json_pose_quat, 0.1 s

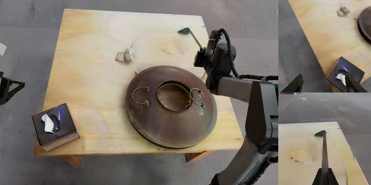R 542 -347 129, 94 -8 -34, -8 -100 0, 11. L 305 290 250, 62 -33 -71, -47 -88 0, 69. Camera 3 -1 704, 50 -10 -86, -5 -99 9
{"right": {"position": [0.542, -0.347, 0.129], "rotation": [0.024, 0.818, -0.032, 0.574], "gripper": 0.011}, "left": {"position": [0.305, 0.290, 0.250], "rotation": [0.094, 0.897, -0.222, 0.370], "gripper": 0.069}}

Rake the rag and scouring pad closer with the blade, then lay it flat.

{"right": {"position": [0.495, -0.342, 0.128], "rotation": [0.020, 0.826, -0.029, 0.563], "gripper": 0.000}, "left": {"rotation": [0.093, 0.898, -0.222, 0.370], "gripper": 0.070}}
